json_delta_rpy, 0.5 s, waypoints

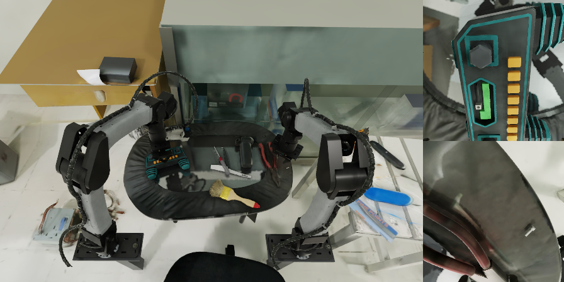R 305 -285 56, -3 0 -100, -57 -82 2, 29. L 318 162 93, 1 1 -100, -95 -30 -1, 88. Camera -163 -11 872, 56 -1 -83, 0 -100 1

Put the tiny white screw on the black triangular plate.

{"right": {"position": {"x": -12.4, "y": -36.1, "z": -9.9}, "rotation": {"roll": 0.0, "pitch": -1.5, "yaw": -12.7}}, "left": {"position": {"x": -25.1, "y": 73.7, "z": 66.1}, "rotation": {"roll": 0.0, "pitch": 0.8, "yaw": -1.6}, "grip": 1.00}}
